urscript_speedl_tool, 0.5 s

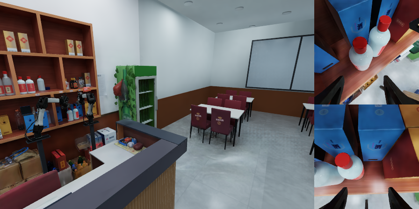R -1217 557 2231, -55 69 48, 66 0 75, 63. L -1313 564 2074, -17 62 77, 97 -3 24, 63. Camera 786, 0 24 97, 100 0 0

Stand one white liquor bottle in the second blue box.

speedl(in_tool([0.000, 0.000, 0.000, 0.00, 0.00, 0.00]), a=5) # right
rq_move(88) # right
speedl(in_tool([0.016, -0.005, 0.036, 0.00, -0.01, 0.00]), a=5) # left
rq_move(87) # left
